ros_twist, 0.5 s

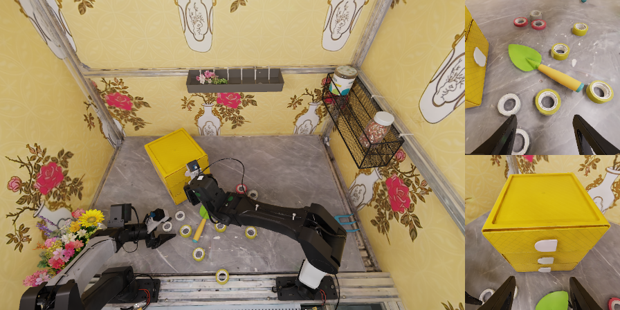R 312 81 217, 76 49 -43, 54 -84 -1, 58. L 196 183 80, 33 -78 -53, -92 -39 -1, 64. Camera -131 -62 885, 65 0 -76, -1 -100 -2

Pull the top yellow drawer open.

right_twist: {linear: {x: 0.063, y: 0.036, z: -0.043}, angular: {x: -0.02, y: -0.01, z: 0.07}}
right_gripper: {position: 0.057}
left_twist: {linear: {x: 0.007, y: -0.058, z: -0.054}, angular: {x: -0.03, y: 0.00, z: 0.09}}
left_gripper: {position: 0.064}
